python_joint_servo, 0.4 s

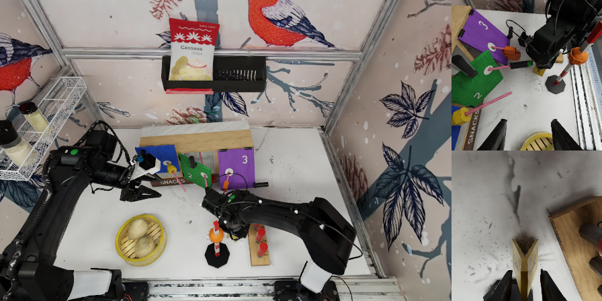R joints 55 96 62 -53 11 78, 197 -80 59, 16 -7 -98, -39 -92 1, 28. L joints -4 77 81 -81 52 75, 233 155 287, 8 -78 -62, -99 -11 1, 45. Camera -116 -31 883, 63 -2 -77, -1 -100 2
right.servo_j([0.961, 1.682, 1.085, -0.929, 0.186, 1.354])
right.gripper.move(0.028)
left.servo_j([-0.066, 1.339, 1.409, -1.419, 0.905, 1.301])
left.gripper.move(0.045)

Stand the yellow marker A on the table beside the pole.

right.servo_j([0.960, 1.663, 1.123, -0.980, 0.179, 1.353])
left.gripper.move(0.046)
